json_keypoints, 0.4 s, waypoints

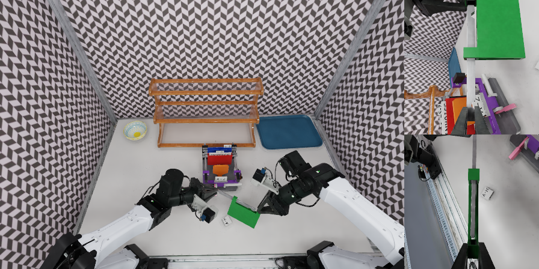R 151 -120 164, -13 65 -75, 74 -44 -51, 14. L 220 35 156, 30 -87 -39, -44 24 -87, 10. Camera -104 64 875, 64 1 -77, -1 -100 -2
{"right": {"points": [166.4, -198.2, 254.3, 138.1, -113.0, 172.9, 163.0, -127.8, 155.7]}, "left": {"points": [183.9, 139.6, 203.2, 213.3, 39.0, 143.0, 226.4, 31.7, 168.9]}}

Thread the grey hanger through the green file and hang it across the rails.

{"right": {"points": [165.9, -198.3, 254.3, 142.5, -116.3, 169.2, 157.3, -125.1, 159.0]}, "left": {"points": [179.9, 133.2, 206.0, 212.9, 32.2, 149.4, 221.5, 27.3, 166.8]}}
